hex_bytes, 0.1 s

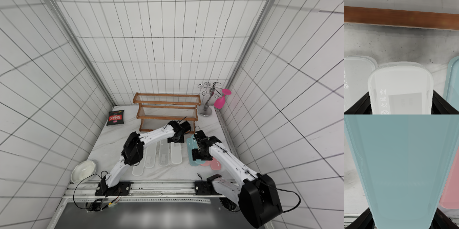R 189 717 219, 0 100 1, 100 0 0, 72. L 26 729 353, -1 98 19, 100 1 1, 72. Camera 791, 0 76 65, 100 0 0

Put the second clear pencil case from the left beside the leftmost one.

800800800800800800AA47E77F6876800800800A7A
